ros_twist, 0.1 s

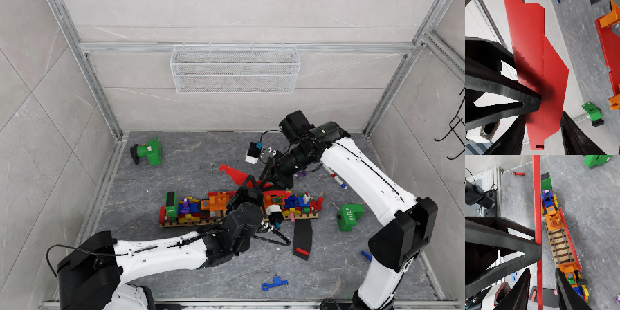R 300 -28 255, -4 61 -79, 97 -16 -18, 34. L 293 17 258, 97 -16 -16, -9 40 -91, 47. Camera -120 65 888, 64 -1 -77, 0 -100 1

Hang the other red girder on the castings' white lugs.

right_twist: {linear: {x: 0.001, y: 0.003, z: -0.005}, angular: {x: -0.01, y: 0.02, z: 0.00}}
right_gripper: {position: 0.034}
left_twist: {linear: {x: 0.000, y: 0.000, z: 0.000}, angular: {x: 0.00, y: 0.00, z: 0.00}}
left_gripper: {position: 0.036}
